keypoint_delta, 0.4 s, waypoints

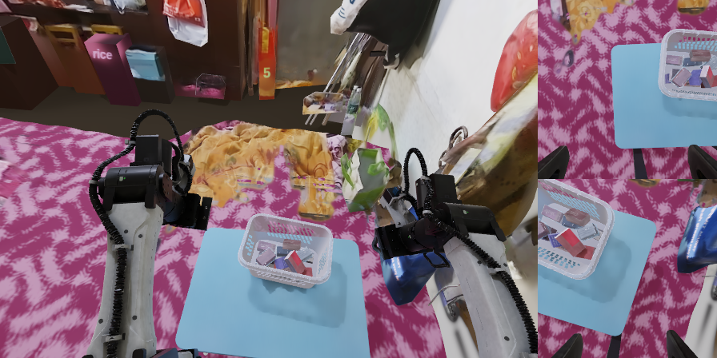R 304 595 351, -11 92 38, 98 3 22, 65. L -170 531 376, 6 90 44, 99 -1 -12, 94. Camera 934, 2 73 68, 100 -3 0

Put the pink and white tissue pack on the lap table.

R419605575456483441408496513
